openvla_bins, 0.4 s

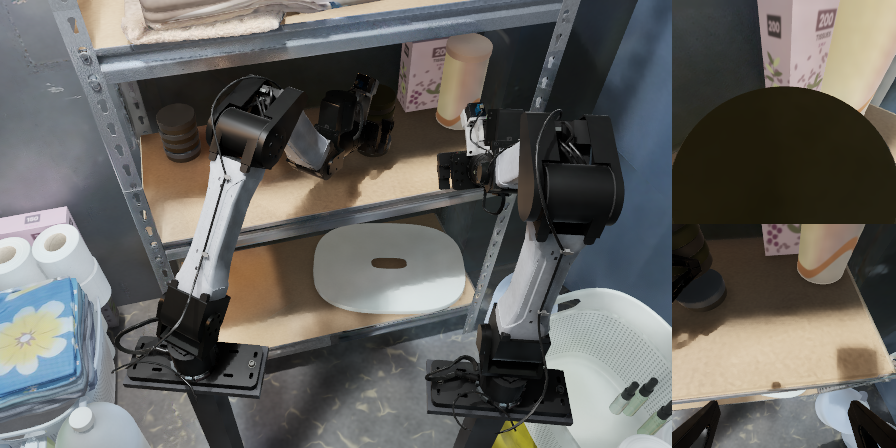R 245 -109 1097, -12 -15 98, 99 -11 10, 94. L 78 -219 1207, 48 -43 77, 87 37 -34, 78. Camera 823, 0 -67 -74

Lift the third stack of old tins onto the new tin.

128 128 128 128 128 128 255 128 141 141 126 127 130 180
